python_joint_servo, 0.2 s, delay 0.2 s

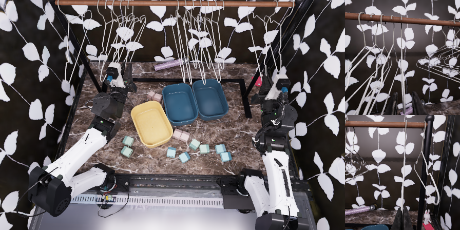R joints -7 42 38 16 -8 2, 311 -317 393, 98 2 19, 2 -100 0, 3. L joints -25 57 42 35 -15 5, 344 191 410, 94 -16 29, -17 -99 0, 20. Camera -170 9 961, 49 1 -87, 3 -100 0
right.servo_j([-0.118, 0.739, 0.667, 0.274, -0.135, 0.029])
right.gripper.move(0.003)
left.servo_j([-0.430, 1.001, 0.728, 0.609, -0.255, 0.088])
left.gripper.move(0.020)

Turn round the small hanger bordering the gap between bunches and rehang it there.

right.servo_j([-0.129, 0.676, 0.646, 0.224, -0.146, 0.030])
right.gripper.move(0.036)
left.servo_j([-0.436, 1.000, 0.735, 0.607, -0.295, 0.099])
left.gripper.move(0.000)
